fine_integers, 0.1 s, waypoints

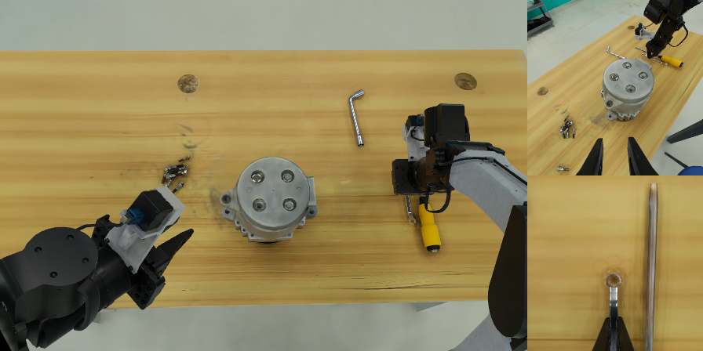R 384 -340 19, 27 1 -96, -1 -100 -1, 7. L 218 65 283, 62 -59 -52, -73 -67 -10, 24. Camera 59 -40 795, 41 -1 -91, -3 -100 0
38438,-33975,1885,-31020,195,-4338,684,21772,6488,28257,22596,-10679,13283,2419

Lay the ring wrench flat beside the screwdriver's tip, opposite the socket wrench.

44482,-37408,7183,-30872,241,-5185,0,21728,6548,28295,22641,-10752,13143,2379
